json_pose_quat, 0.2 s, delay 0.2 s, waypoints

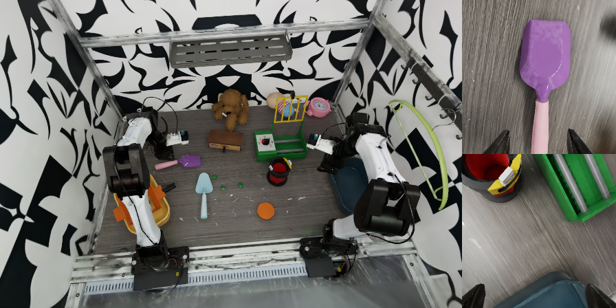R 283 -325 164, 29 24 -93, 86 -49 14, 86. L 411 279 92, 9 -25 -96, -98 -21 -3, 47. Camera -181 50 940, 56 -3 -83, -8 -100 -2
{"right": {"position": [0.283, -0.325, 0.164], "rotation": [0.032, -0.843, -0.503, -0.188], "gripper": 0.086}, "left": {"position": [0.411, 0.279, 0.092], "rotation": [0.072, 0.770, -0.623, 0.115], "gripper": 0.047}}

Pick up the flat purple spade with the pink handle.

{"right": {"rotation": [0.034, -0.841, -0.506, -0.189]}, "left": {"position": [0.411, 0.287, 0.087], "rotation": [0.093, 0.764, -0.633, 0.084], "gripper": 0.046}}
